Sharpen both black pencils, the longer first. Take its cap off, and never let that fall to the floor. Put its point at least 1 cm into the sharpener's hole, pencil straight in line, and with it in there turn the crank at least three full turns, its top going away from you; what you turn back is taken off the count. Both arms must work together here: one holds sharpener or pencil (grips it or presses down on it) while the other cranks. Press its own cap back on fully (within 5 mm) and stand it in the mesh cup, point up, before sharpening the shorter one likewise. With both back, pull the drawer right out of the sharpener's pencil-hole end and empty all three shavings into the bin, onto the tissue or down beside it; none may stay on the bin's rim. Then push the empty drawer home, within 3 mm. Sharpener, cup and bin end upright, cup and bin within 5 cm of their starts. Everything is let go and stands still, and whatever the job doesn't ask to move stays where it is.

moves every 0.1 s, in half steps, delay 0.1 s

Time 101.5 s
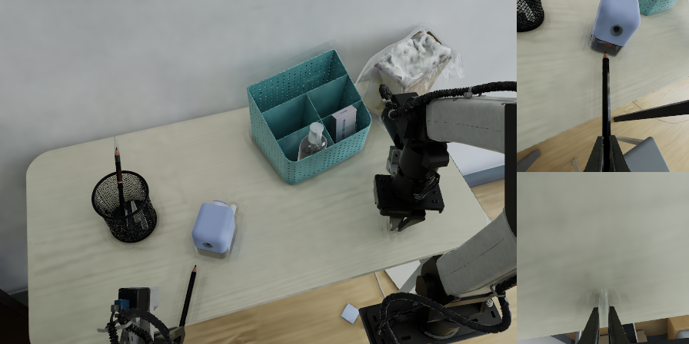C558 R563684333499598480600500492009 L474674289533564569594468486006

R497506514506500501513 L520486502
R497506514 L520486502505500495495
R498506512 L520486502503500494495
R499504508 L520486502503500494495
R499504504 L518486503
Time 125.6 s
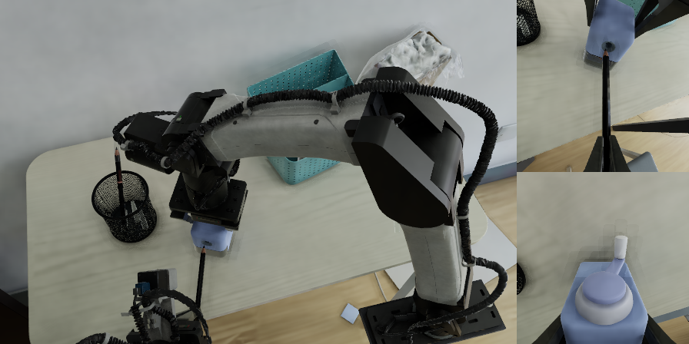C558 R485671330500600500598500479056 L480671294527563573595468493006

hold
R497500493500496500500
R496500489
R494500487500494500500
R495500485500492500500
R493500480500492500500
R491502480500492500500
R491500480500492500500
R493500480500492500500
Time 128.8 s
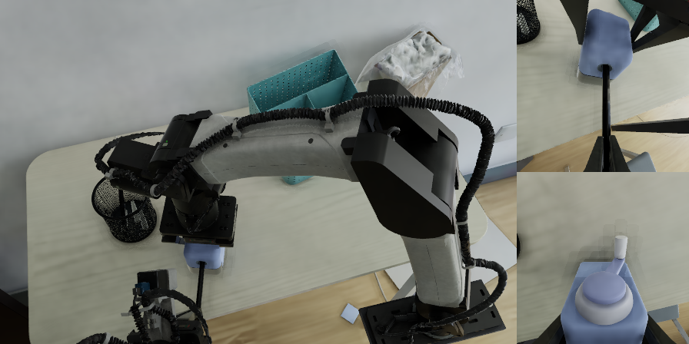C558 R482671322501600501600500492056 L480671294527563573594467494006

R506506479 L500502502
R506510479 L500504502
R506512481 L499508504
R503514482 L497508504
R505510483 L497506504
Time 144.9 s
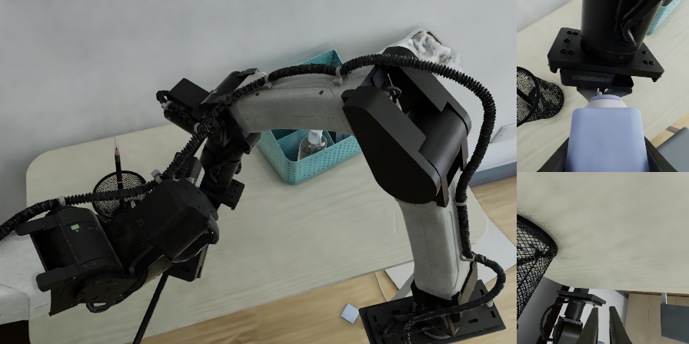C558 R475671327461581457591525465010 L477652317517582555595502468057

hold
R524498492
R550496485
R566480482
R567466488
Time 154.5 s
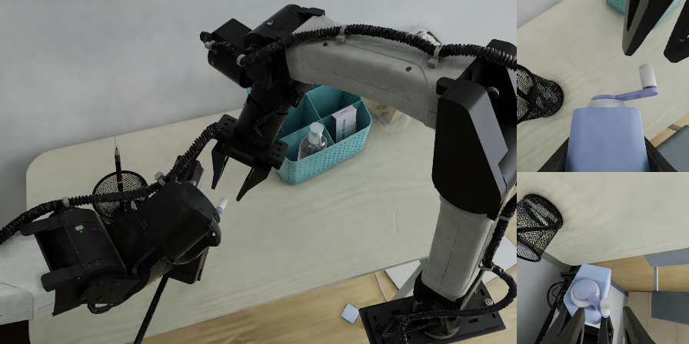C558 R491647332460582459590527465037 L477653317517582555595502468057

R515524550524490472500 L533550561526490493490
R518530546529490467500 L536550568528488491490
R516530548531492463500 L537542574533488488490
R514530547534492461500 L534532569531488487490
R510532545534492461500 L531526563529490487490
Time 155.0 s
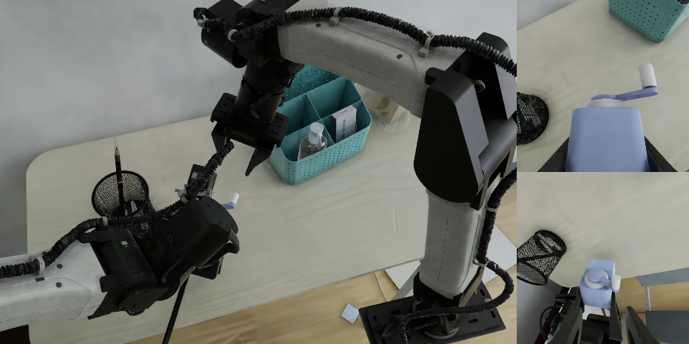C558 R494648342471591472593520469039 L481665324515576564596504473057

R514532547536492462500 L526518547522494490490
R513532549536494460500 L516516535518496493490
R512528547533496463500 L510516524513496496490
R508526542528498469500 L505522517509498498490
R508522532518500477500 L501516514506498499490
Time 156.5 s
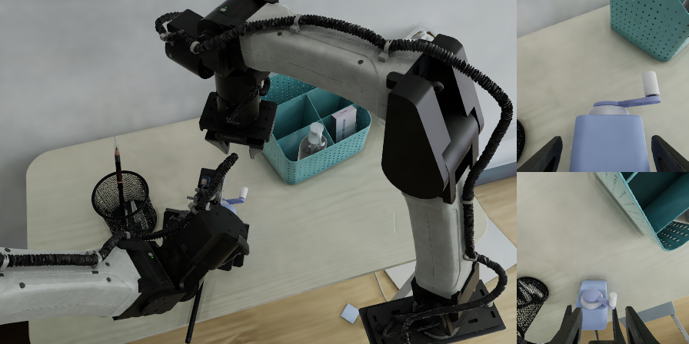C558 R496653352500600500598500478039 L486673333516565574597502477082

L491498462
L487498441
L483492426499500496500
R488506479500500500540 L483488426499498486500
R475510459500500500540 L477492429498496479500
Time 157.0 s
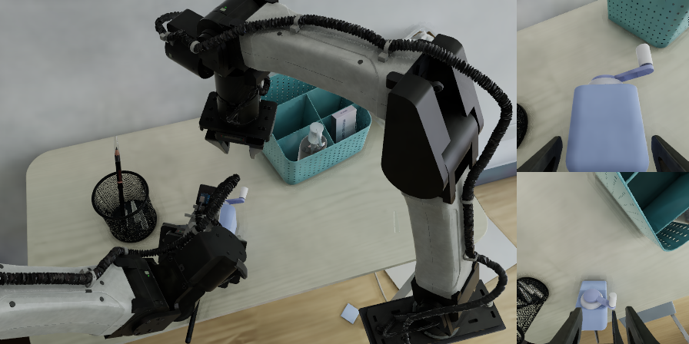C558 R496653352500600500598500478049 L484674325517565574597503475082

R463516436500500500521 L475500434496496475500
R459522427 L482502442498498469500
R463524434 L494496456500498465500
R475516461502506502500 L503488472502496470500
R481518472501506504500 L509484473502498466500
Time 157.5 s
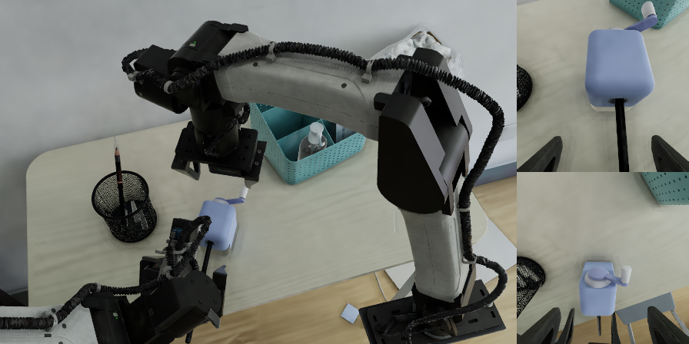C558 R489655339502600499598498481079 L479677314523564573597493475082

R484524477501506504500 L509484471502498466500
R484528475 L504488466502498466500
R482524474 L507486471502498468500
R486516485 L508482481501498474500
R492516490 L507482485500498476460
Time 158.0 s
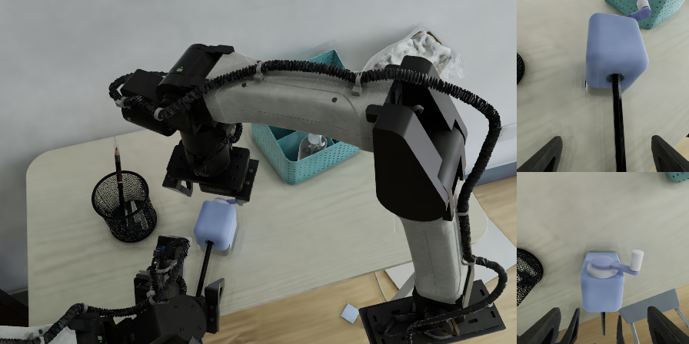C558 R486658334502600499598498479079 L479678309531561573595482475082

R493520493 L506482487500498478460
R496522491 L505488483500500480478
R494522489 L503488482500500480500
R492520488 L504488480500500480500
R494518491 L505486485501500482500
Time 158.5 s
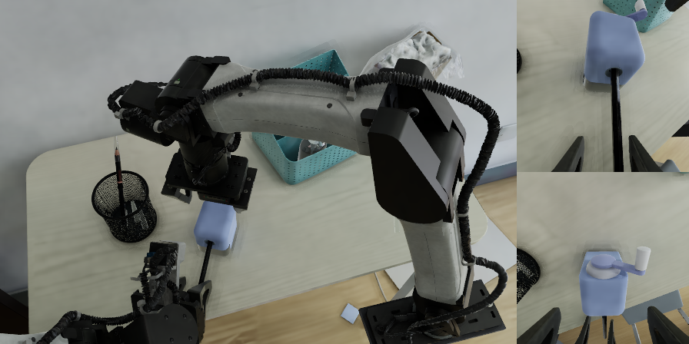C558 R486661333502600499598498478079 L479677307535558573594476475041

R493512495 L506486489501498484500
R496508497 L505486493501498486500
R496506497 L505488493500498488500
R498506498 L503490492500500490500
R498506498 L501492492499500492500
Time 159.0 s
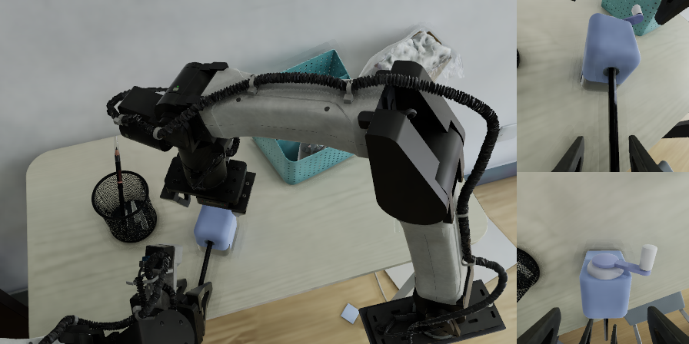C558 R485662332502600499597498478079 L479677306537556574592471475041

L501492494499500494500
R496496499 L503494496
R496492499
R498490498
R498490498
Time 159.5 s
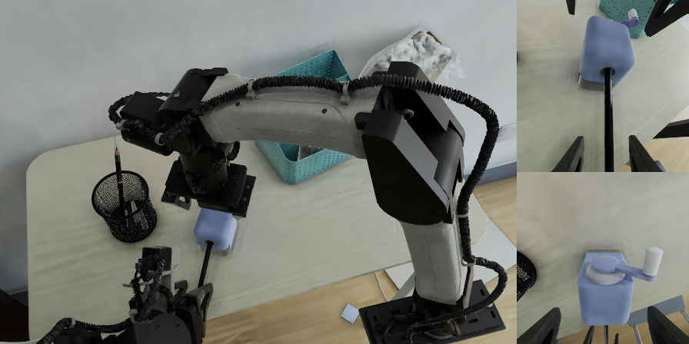C558 R485664332502600499598498478079 L480675305539555574591468475041

R500490498
R500492500
R500496500
hold
hold
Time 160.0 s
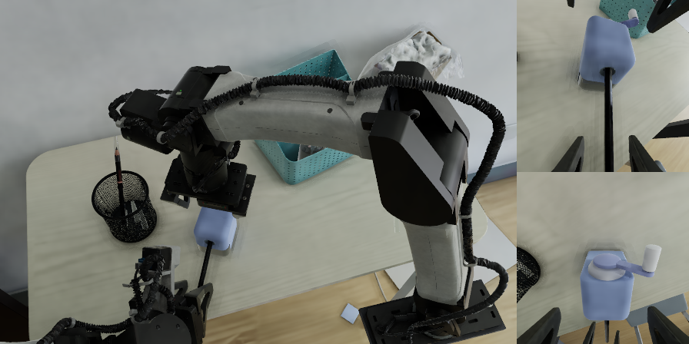C558 R485663332500600500598500478079 L480675305539555574591468475041

hold
R503516496 L500504500502500500492
R503530494 L500506498502500500492
R503544494 L502506498504500499493
R496544497 L502508500506500499500
R490542500 L504508501506500499500
R488542500 L506506501506500499500
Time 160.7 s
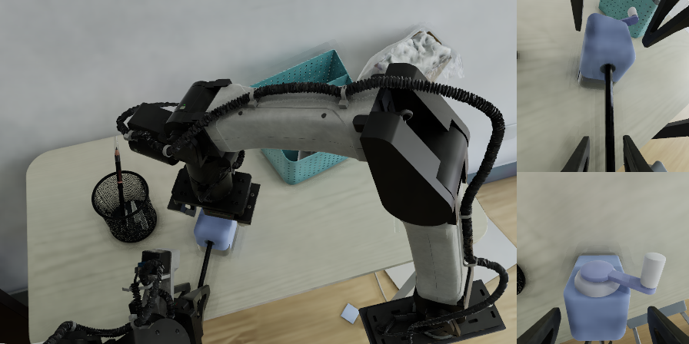C558 R487669331502600499598498478079 L479677305540553575591468474031

R490532500 L508502501507500497500
R492522501 L506504503509500498500
R492516501498500500492 L504504503506500499492
R496514499498500498492 L504502503504502499492
R496514499498500498484 L506496503504502499484
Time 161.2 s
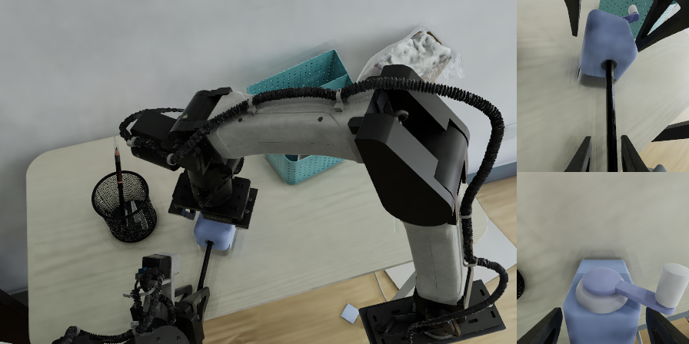C558 R486672331499600500598501478074 L480678305540551576591467474025

R496514499498500498484 L504498503504502501486
R496514497498500498484 L502502502504502503489
R498514498498500498486 L500504502501502504492
R500514498497500495488 L500504500501502504494
R498514498497500495492 L500504500499502504495
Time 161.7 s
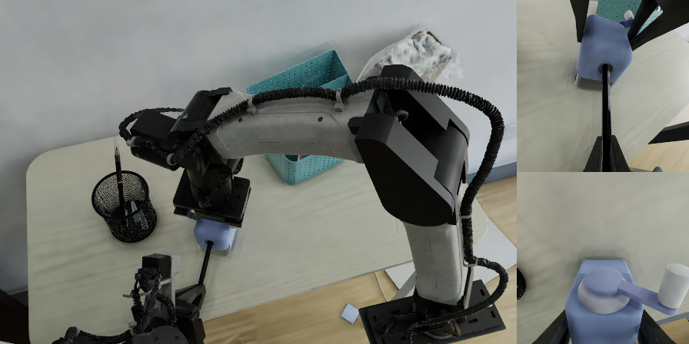C558 R486672331499600501597501478056 L480677305541549577590466473007

R498512498496500497492 L500504500500500502495
R500512498498500498492 L500504500500500502495
R500512498
R500512498
R500512498
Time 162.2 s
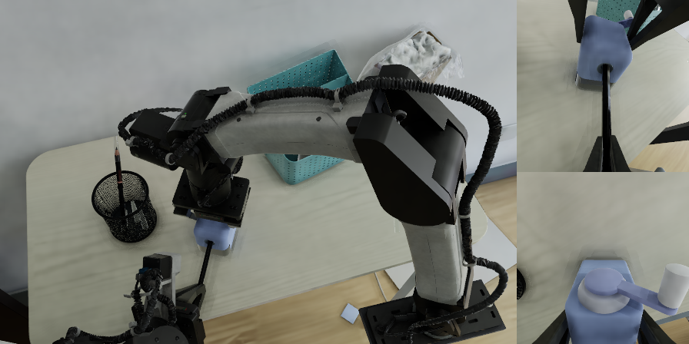C558 R486672331499600500597501478056 L480677305541549577591468473007

R500512498
R500512498 L497504483
R500512498 L492504466
R500512498 L488506453
R500512498 L486506445
R500512498 L488502445
R500512498 L485500450497498495495
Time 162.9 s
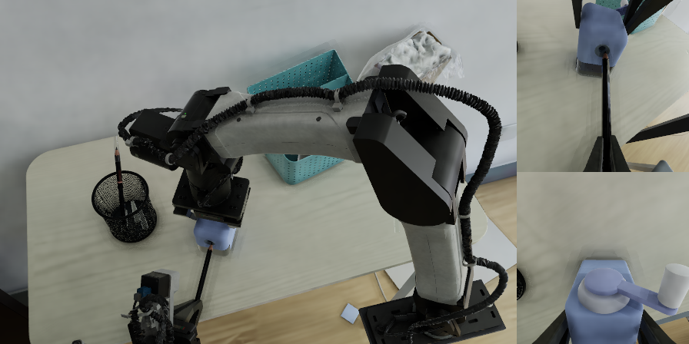C558 R486672331500600500597501478056 L480679298541549577591470470007

R500512498498500498524 L480496474499492496495
R500512498498500498524 L478494496501488496495
R500506498498500500516 L485490505501488496495
R500488500 L491488506501492496495
R502484502 L495488505501494494495
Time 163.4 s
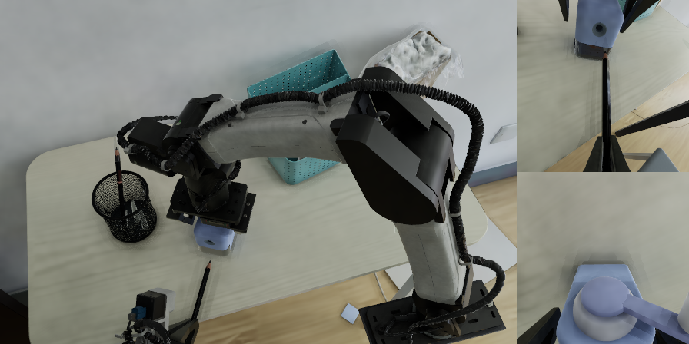C558 R485676331502600499597498478079 L478680292541551575591470470007

R502484502 L497486504501494494495
R504458503 L497490504503494496495
R502432502 L498494502
R519400495500500502492 L502472500
R534378492499498504492 L504448501
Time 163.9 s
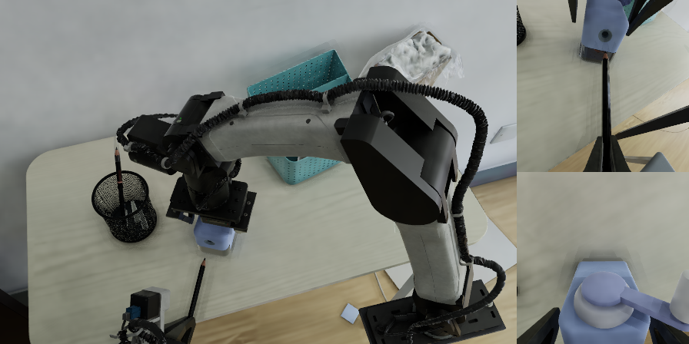C558 R485673331501600499598498478078 L477679293540550577591469473007

R566400484496496501484 L505426507498504498495
R588432478492494499484 L496424511495508503495
R604466476491492496484 L489436516495514513495
R586488483489492492484 L490468508494514519495
R581490489491490494484 L494474511492524521495
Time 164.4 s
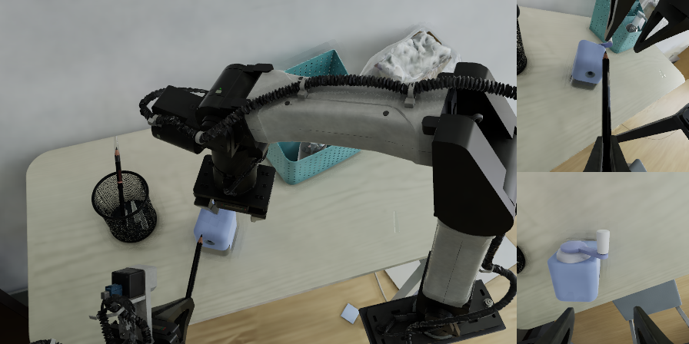C558 R496659327498600497598502479051 L478661296544545577587459474007

R579486492492490497484 L499470516488530520495
R597484491492490499484 L502448525485534514495
R574482495494490499489 L515456509488534510495
R576484496494488499495 L520460504486542510495
R580488494492488499500 L519462506484544511495
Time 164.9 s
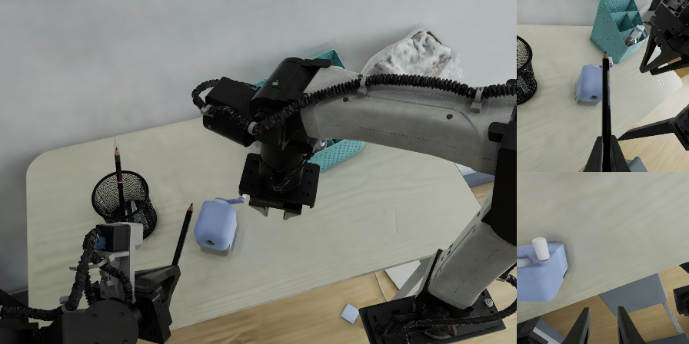C558 R510657327498600494598501480025 L475651303547551572587462470007

R601490494491488496500 L517440517483546505495
R578486494492490497500 L526446505488542500495
R576490494492486499500 L530456493490544500495
R582498495490486498500 L530464491489544502495
R600502496489488496500 L526454503490542500495
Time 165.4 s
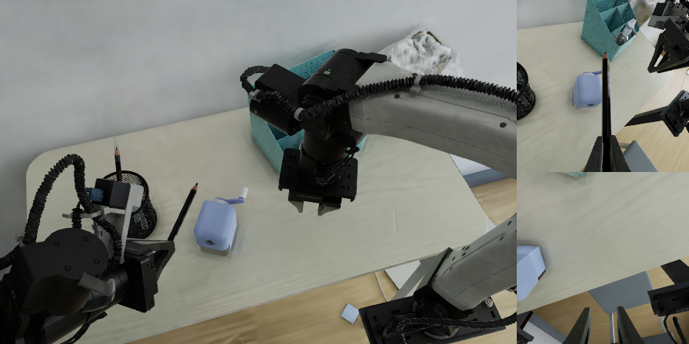C558 R524656328497600492598501482024 L473642308553558562585462463007

R576498494491488496500 L526458503492534497495
R572504493492484499500 L533478496494532497495
R578512498490484498500 L538492495494528497495
R593520503490486498500 L536490505497524495495
R569512501492486499500 L533480508501520494495
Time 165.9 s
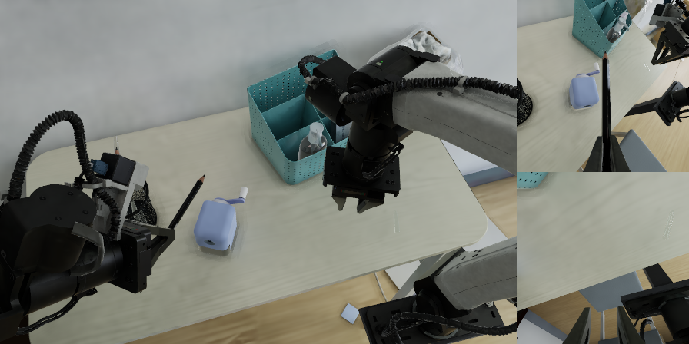C558 R540658330498599488598500483024 L474638310557562553582461458007

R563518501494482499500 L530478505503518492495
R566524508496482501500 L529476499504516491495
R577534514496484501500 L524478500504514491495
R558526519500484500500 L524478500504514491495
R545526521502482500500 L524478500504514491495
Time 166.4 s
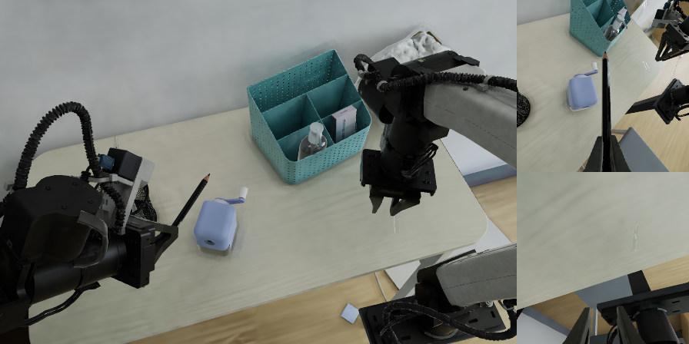C558 R553664331497598482599500483024 L475638311558563551581461456007

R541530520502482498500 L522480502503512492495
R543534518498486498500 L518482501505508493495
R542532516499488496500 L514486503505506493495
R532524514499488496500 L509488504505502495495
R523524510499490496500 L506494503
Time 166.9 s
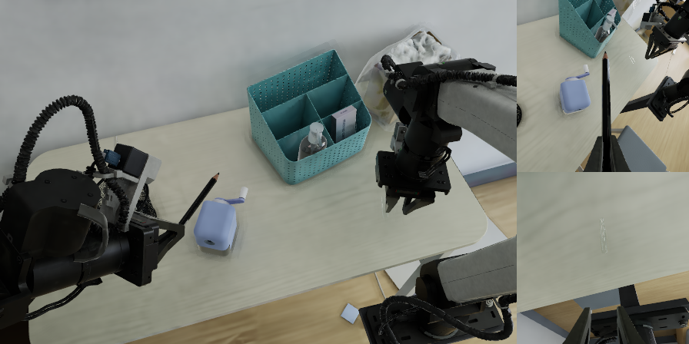C558 R560668334496598482599502487024 L478636311563561548577459451007

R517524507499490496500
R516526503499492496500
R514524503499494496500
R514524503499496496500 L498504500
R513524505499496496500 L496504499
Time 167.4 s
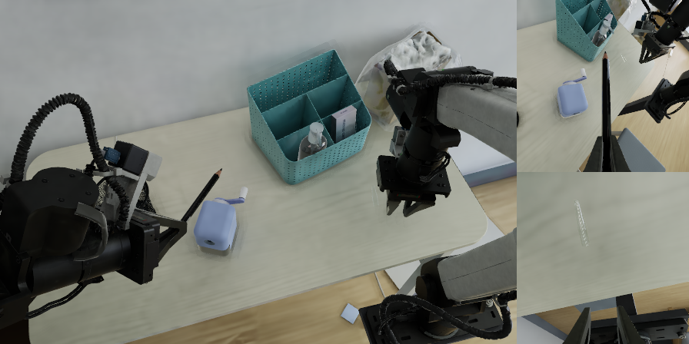C558 R561672334496598483599502490024 L478635311564559549577459451007

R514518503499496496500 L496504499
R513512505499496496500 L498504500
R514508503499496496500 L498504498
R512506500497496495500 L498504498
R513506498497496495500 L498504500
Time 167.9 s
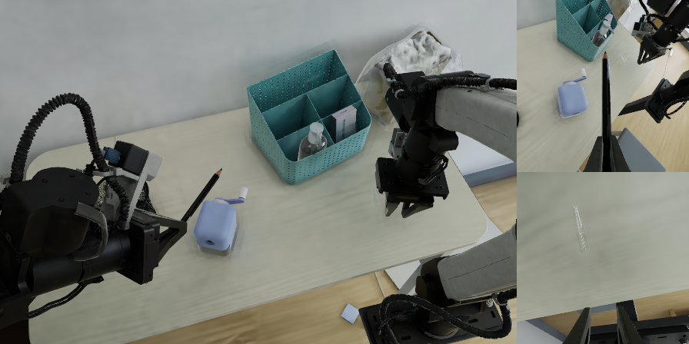C558 R561674335496599483599503490024 L478635311564559549577459451007

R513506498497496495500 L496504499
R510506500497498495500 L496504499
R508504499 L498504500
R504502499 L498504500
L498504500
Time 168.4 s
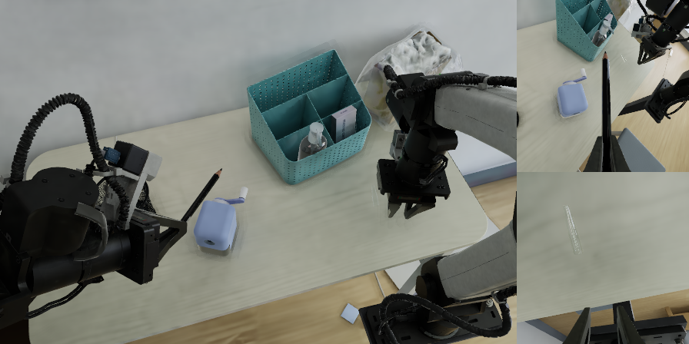C558 R562675335498598482600500491024 L478635311564559549577459451007

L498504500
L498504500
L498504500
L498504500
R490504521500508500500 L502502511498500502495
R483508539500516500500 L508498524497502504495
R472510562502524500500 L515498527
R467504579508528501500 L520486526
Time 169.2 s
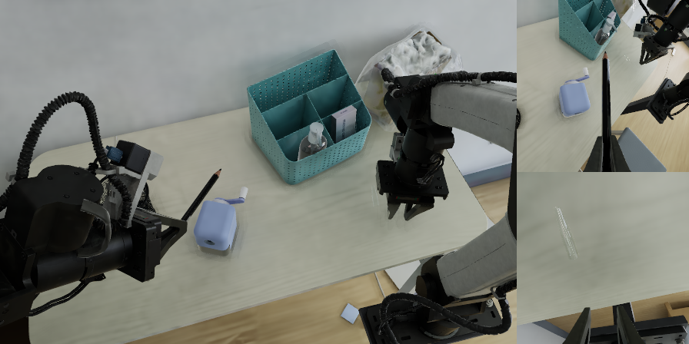C558 R562677335499598478599499489024 L478637313562562549578460453007

R469500571512524502500 L519478516503506496495
R469506555509520504500 L516472511505506493495
R472510544508518503500 L515474509505506493495
R475508536505514505500 L515476507505506493495
R476510532507510505500 L515474505505506493495
